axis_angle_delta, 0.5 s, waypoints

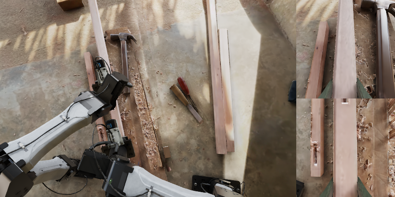R 142 104 133, 46 18 -87, 36 -93 0, 32. L 378 197 135, 67 29 -68, 38 -93 -3, 33. Camera 148 -13 771, 26 5 -96, 12 -99 -1

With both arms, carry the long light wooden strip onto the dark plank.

right position: 0.0 -0.4 -0.6; rotation: -0.68 0.39 -0.62 1.0; gripper: 0.0
left position: 0.1 -0.6 -1.0; rotation: -0.41 0.76 -0.52 2.9; gripper: 0.0
